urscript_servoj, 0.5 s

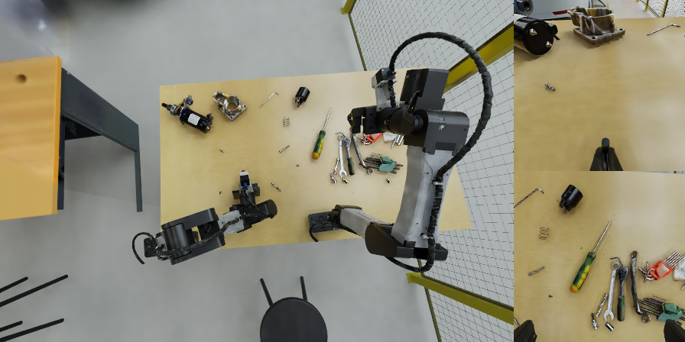R joints -12 78 99 -83 -6 -11, 282 -356 323, 48 0 -87, 0 -100 0, 93. L joints -79 119 44 16 -71 -55, 223 11 33, 96 2 -28, 1 -100 -4, 4. Camera 62 -18 915, 18 -3 -98, -14 -99 0
servoj([-0.2144, 1.3543, 1.7281, -1.4462, -0.0992, -0.1886]) # right
rq_move(0) # right
servoj([-1.3714, 2.0825, 0.7747, 0.2864, -1.2347, -0.9541]) # left
rq_move(244) # left

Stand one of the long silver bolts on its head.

servoj([-1.3688, 2.0775, 0.7815, 0.3263, -1.2146, -0.9390]) # left
rq_move(255) # left
